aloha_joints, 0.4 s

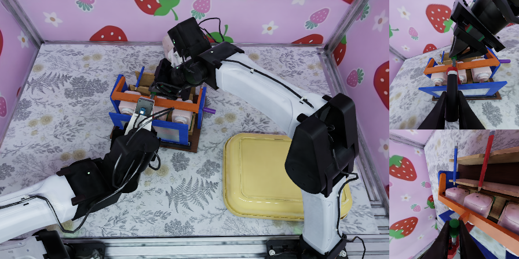R joints 37 122 108 -37 -25 56, 403 82 171, 21 68 -70, -10 -70 -71, 15. L joints -54 73 38 -1 -45 -10, 295 107 175, 90 -5 -42, -17 -95 -25, 18. Camera 0 -3 696, 47 -3 -88, -2 -100 3
[-0.937, 1.269, 0.664, -0.009, -0.778, -0.168, 0.20, 0.638, 2.132, 1.882, -0.647, -0.434, 0.977, 0.16]

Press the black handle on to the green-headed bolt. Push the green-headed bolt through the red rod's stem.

[-0.925, 1.290, 0.645, 0.029, -0.778, -0.156, 0.00, 0.650, 2.111, 1.866, -0.652, -0.447, 0.983, 0.00]
